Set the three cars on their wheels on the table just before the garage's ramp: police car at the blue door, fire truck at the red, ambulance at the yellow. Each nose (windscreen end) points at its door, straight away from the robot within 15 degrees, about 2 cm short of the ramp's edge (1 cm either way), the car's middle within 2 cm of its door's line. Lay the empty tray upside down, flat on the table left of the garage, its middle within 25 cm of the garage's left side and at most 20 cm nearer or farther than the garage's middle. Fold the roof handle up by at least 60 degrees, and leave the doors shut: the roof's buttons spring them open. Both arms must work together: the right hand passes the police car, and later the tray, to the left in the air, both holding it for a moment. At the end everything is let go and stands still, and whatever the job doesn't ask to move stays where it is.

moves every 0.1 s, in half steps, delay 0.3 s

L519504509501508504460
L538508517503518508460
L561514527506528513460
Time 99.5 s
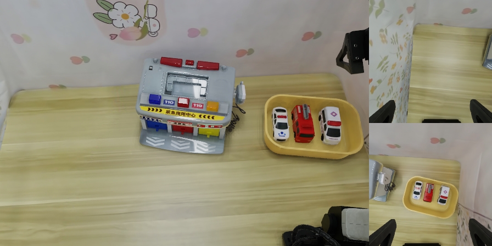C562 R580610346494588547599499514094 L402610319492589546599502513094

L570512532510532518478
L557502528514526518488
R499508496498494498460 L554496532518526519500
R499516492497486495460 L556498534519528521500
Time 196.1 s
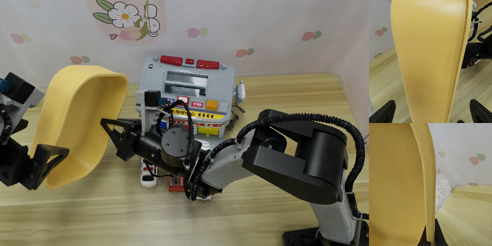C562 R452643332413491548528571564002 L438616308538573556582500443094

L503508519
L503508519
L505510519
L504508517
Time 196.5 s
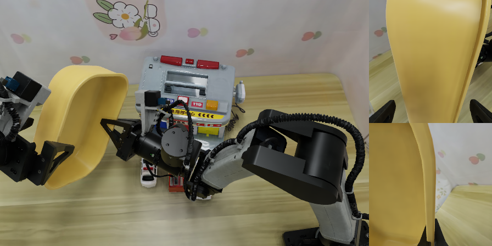C562 R452643332413491548528571564002 L439618311538573557583501444094

L502502512
L501498510
L501498508
L501498508
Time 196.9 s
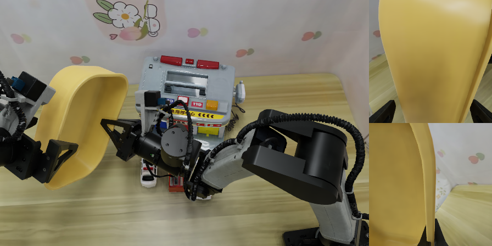C562 R452643332413491548528571564002 L439620312538573557583501444094

L501498508500500502460
L499498506500500502460
L499498504500500502460
L506494499500502498460
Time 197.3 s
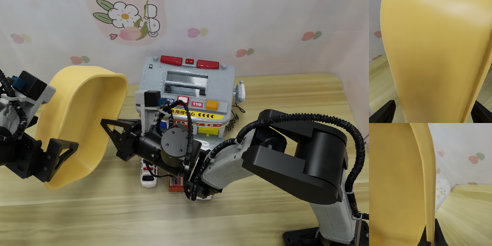C562 R452643332413491548528571564002 L439619313537573558583501445084

L506494499500502498460
L506494499500502498460
L505494497
L504494499
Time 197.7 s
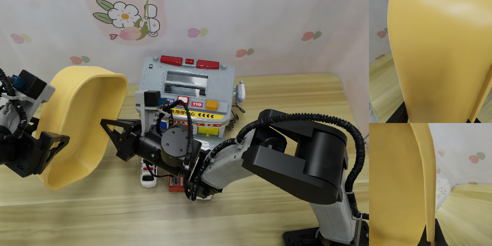C562 R452643332413491548528572564002 L439619313535573559584503446058

L505494497
L505494497
L505496497
L505498497
L503500496
L503500496
L505500497
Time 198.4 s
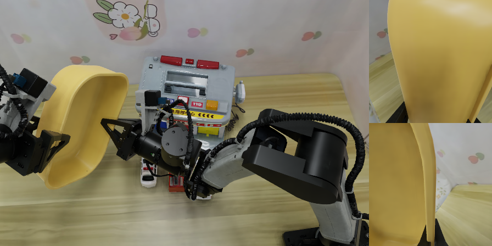C562 R452643332413491548528572564002 L439619314535573558584503446058

L505500497
L503500496
hold
L503500496
L502500498
L503500496
R500500500500500500525 L503500496
R500500500500500500525 L503500496
R500500500500500500516
L493498507
L488498510505496505490
L488498510505496505490
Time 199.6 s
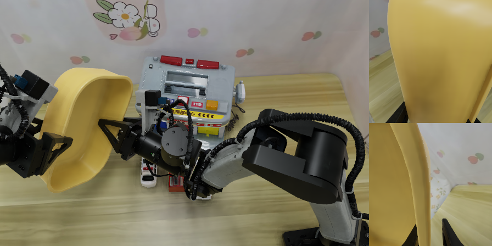C562 R452643332413491549528572564026 L441620312539573555582498443058

R524502485 L490498511505496505490
R549506470 L491498509505496505490
R574494474502502502500 L491498509505496505490
R587462486507508509500 L490498511505496505490
R585454496509510511500 L491498509505498505490
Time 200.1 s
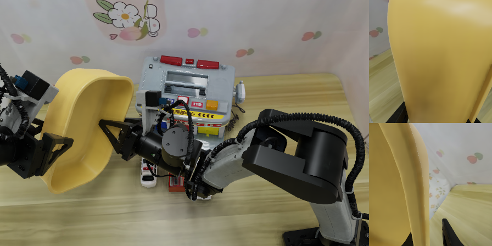C562 R455646331413494549530572563026 L441620312540574555582498443058

R578438517510514516500 L495498505
R571424538511518520500
R569414552513520522500
R555430538512516518500
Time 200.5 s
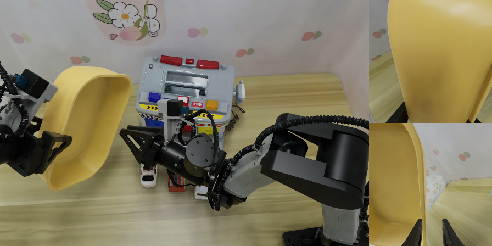C562 R466644328414493550531571563026 L440619313538573557583501444058

R554436536510514516500 L498508500499500506490
R556438534510514516500 L496514501500498512490
R565432543510518516500 L495518505502498516490
R556440534510514516500 L497518504502498514490
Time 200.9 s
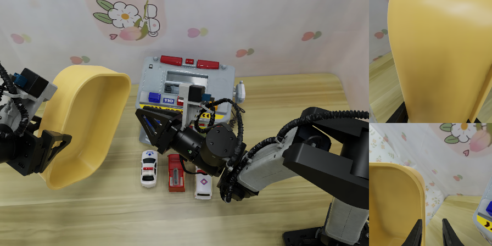C562 R474636335419485557532570563026 L440619314537573558583501445058

R554440532510514514500 L493526505503496519490
R556442534510514514500 L491534509503494525490
R565436541510516514500 L488538510504494529490
R554444532508514513500 L486530510503492525490
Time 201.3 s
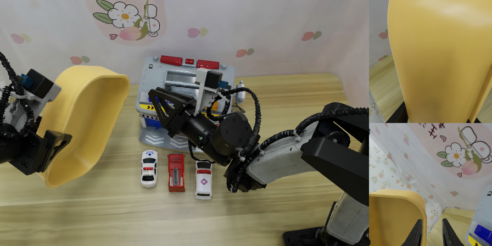C562 R482627343426477564533570564026 L439621315531574559583510445058

R552444530509512511500 L482530514505490525490
R552444532509512511500 L482528514508490527490
R563436541510516514500 L484534514508490531490
R550446531509512511500 L484528512507490525490
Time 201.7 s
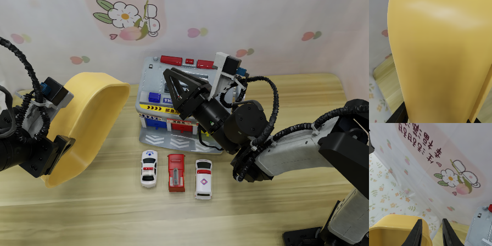C562 R490620349433471569535569563026 L438625316521577561581521446058

R544442530508510513500 L482524516508488527490
R546436533510510514500 L477526517510488530490
R555422542512514516500 L479532517510488532490
R544430532510510516500 L480528513507488525490
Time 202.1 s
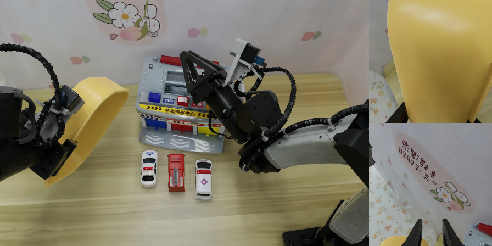C562 R498614355441466573538568562026 L438629317510577563578533447058

R524450516507504511500 L477530517509488534490
R508472503503498506500 L477538523512488542490
R502480498501496506500 L474550525513486552490
R502480498501496506500 L470554528512484558490
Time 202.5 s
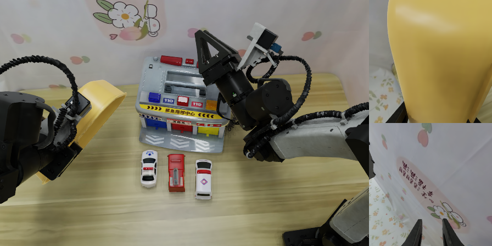C562 R505607361449459576539567563026 L436633319498575566574546450058

R504480501501496506500 L466548529516484561490
R504480501 L463540531518484561490
R504480501 L464538529520484561490
R500484498 L464534529520484561490
